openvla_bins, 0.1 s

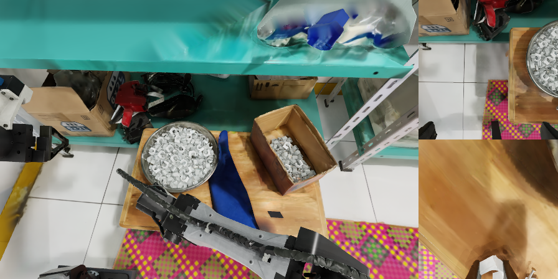R -83 227 638, -13 32 94, 69 -65 32, 22. L -347 5 451, 7 1 100, 100 4 -7, 93. Camera 686, -3 -46 -89

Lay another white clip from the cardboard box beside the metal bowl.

128 128 128 128 128 128 20 128 128 128 128 128 128 255
